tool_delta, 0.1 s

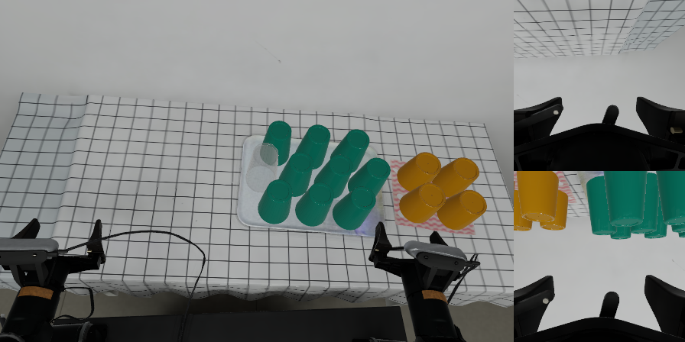R 333 620 192, 13 35 93, -99 -2 14, 99. L -293 625 192, -5 34 94, -100 -7 -3, 99. Camera 838, 7 89 45, 100 -8 0

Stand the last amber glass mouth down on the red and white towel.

R508508493495500498501 L494502500499497500501
